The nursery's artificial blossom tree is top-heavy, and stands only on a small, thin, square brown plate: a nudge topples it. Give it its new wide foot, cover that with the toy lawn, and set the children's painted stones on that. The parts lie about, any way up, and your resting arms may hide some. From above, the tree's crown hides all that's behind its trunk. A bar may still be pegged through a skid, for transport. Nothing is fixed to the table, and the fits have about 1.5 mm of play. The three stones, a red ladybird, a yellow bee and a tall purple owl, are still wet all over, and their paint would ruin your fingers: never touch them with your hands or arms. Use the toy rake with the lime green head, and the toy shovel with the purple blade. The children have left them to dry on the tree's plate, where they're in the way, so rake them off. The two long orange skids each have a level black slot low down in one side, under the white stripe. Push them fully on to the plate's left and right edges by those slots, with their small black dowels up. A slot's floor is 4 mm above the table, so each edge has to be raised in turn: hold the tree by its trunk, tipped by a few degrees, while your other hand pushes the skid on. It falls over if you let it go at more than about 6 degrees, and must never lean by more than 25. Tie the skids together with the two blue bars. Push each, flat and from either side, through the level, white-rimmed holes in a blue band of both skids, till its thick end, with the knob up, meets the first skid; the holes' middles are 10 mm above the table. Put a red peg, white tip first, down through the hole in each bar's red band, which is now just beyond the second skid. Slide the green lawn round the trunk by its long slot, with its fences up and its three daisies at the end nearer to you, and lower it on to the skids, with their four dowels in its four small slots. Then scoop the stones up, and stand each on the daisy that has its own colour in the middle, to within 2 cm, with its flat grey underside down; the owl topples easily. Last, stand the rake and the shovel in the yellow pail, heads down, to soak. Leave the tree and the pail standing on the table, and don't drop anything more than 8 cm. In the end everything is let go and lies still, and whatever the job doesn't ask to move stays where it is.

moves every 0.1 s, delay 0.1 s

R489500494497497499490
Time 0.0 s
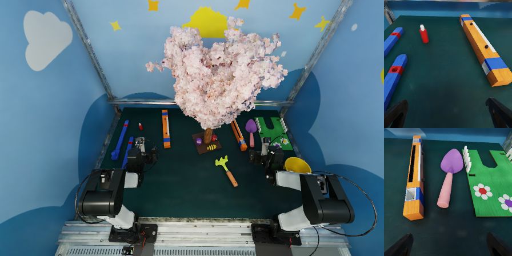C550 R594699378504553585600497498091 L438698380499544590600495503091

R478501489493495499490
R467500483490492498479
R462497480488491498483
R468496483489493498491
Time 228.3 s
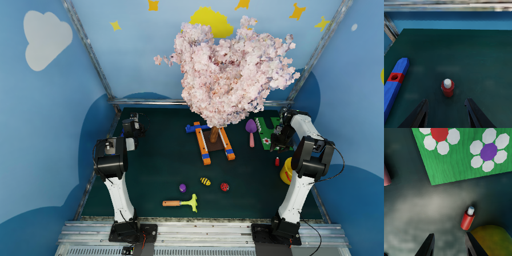C550 R614698377493599492597505478037 L420701423494550587600499507044

R527516493495503495500
R527517493494503496500
R525517492494503496500
R524517491493503496500
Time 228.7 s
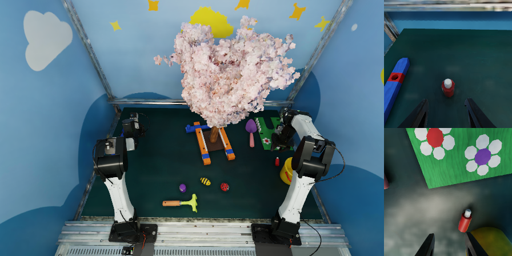C550 R616698378494600494597505477037 L420701423494550587600499507044

R522514491494502496500
R522514491494502497500
R522514491494502497500
R522514490493502497500
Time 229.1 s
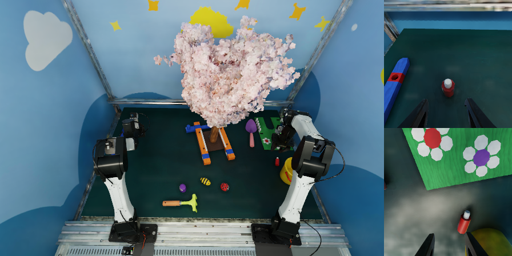C550 R617699378494600493597504477037 L420701423494550587600499507044

R519512491494502497500
R511506494496500498500
R504499497
R500497499
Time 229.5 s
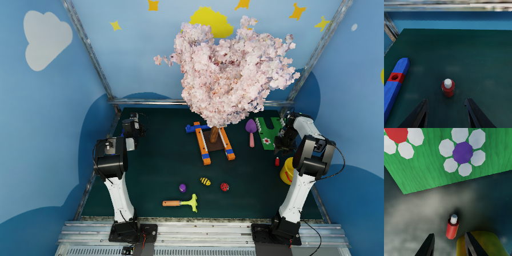C550 R622703375496599488597501474037 L420701423494550587600499507044

R499497500
R498498500
R498500500
R498501499
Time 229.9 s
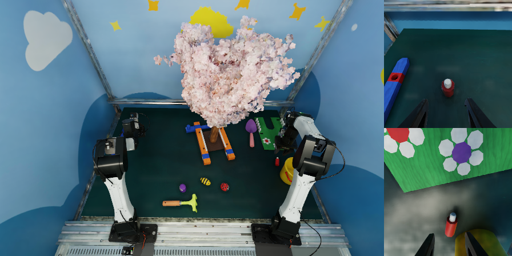C550 R622702375497599488597500475037 L420701423494550587600499507044

R499501500
hold
R499509495496502501500 L500506503500504501500
R499516490492503502500 L499513506499508501500
R499516490492504502500 L498513506500508501500
R500515490492504502500 L499518510499508501500
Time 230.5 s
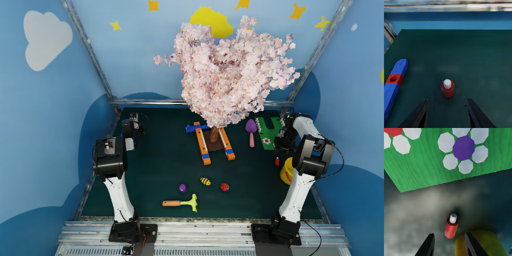C550 R622704374496599484597500475037 L420701423497549587600499504044

R500511491494504501500 L502519511499508501500
R501510491494504501500 L503517513500509501500
R501508492495503501500 L503514509500507501500
R501508492495503501500 L502513508500505500500
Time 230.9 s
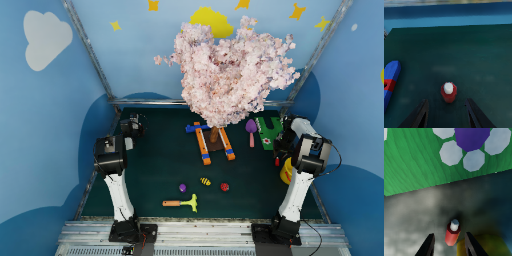C550 R621708372494597478597501474037 L419705425503550587600499497044

R501507493496503501500 L502511509500503500500
R501507493496503501500 L502511511
R501508492496503501500 L501512510
R501509491495503501500 L502513509
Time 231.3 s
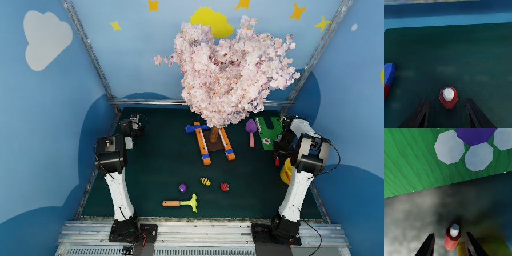C550 R621710371493597475596501474037 L419707428505550587600499495044

R501507492496503501500 L502512508
R500506492496502501500 L502510506
R500504493497502500500 L503508504
R500503493497502500500 L503508503
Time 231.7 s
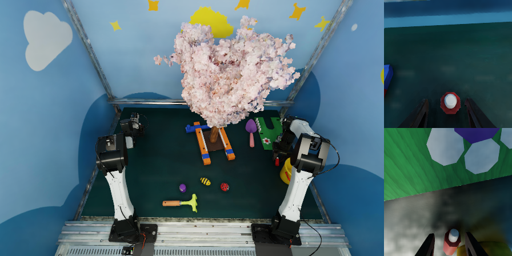C550 R621712370492596474596501473037 L419708429505550587600499495044

R500503493497502500500 L503508503
R500503493497502500463 L502507502500501501460
R500502494497502500463 L501504501500501501460
R500502495498502500483 L501501501500501501478
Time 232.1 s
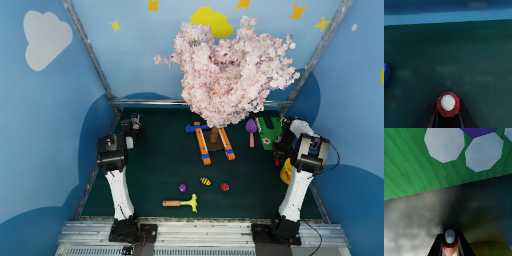C550 R621712370492596473596501473017 L419710430505550587600499495020

R501501497499501500484 L500500500500501500484
R501501498499501500484 L500500500500500500484
R500501498 L501500500500500500484
R500501498
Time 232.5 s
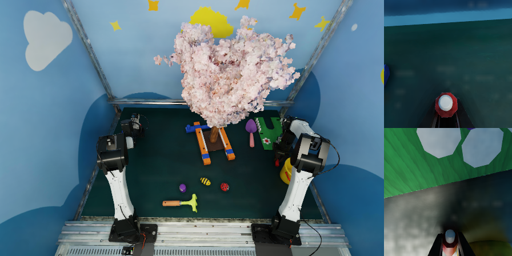C550 R621712369492596472596500472017 L419710430506550587600500494017

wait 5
R501491505504500499490 L500486499499499499490
R502481510507500498490 L500471498
R502467517512500497490 L503457495494497493490
R502452523517501495490 L505443491491495488490
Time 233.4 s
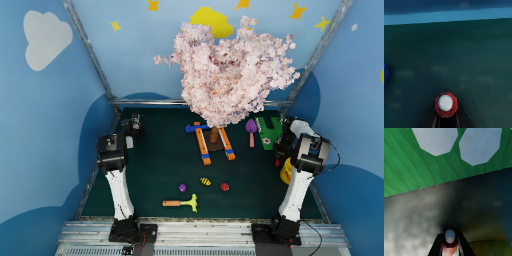C550 R621712369491596472596500471017 L419709429506552585600499494017

R492451518516508496490 L507435490489493483490
R481455511515515497490 L510441486487492479490
R471469501510521499490 L513457480482491477490
R463483495506525501490 L515471474479491475490
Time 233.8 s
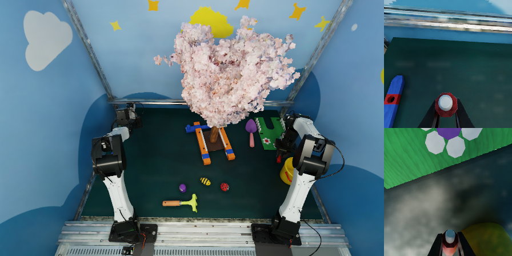C550 R620703370494598480593498462017 L420690430507556583599486501017

R460490497505527502490 L516478471477490475490
R461490499506528502490 L517477470478490476490
R462488501508529502490 L516476471479489477490
R462487501508529502490 L517476470479489477490
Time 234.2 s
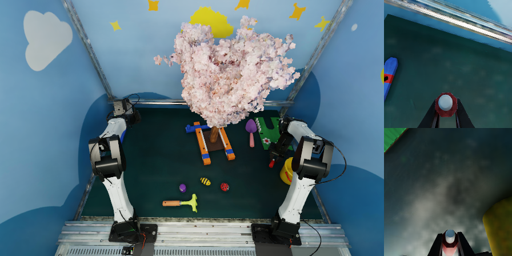C550 R609705362488596476581496441017 L422684426513568572593467514017

R461488502508529503490 L517481470479488478490
R461489502508529503490 L518487469478487478490
R460490501508529503490 L517496468476487478490
R460490502508530503490 L518503468475487478490
